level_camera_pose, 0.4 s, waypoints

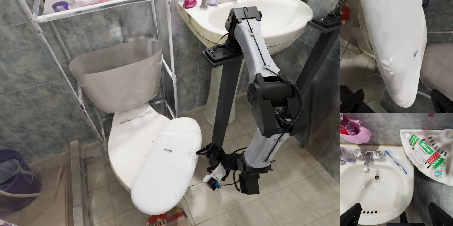R 468 96 1026, -18 88 44, 92 0 38, 95. L 86 751 391, -76 56 33, -46 -82 34, 95. Camera 412, -5 75 66, 100 7 0
R617524507482588544592500538095 L521688348424556533454418534095

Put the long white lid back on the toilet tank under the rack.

L519690350418547532456412517095
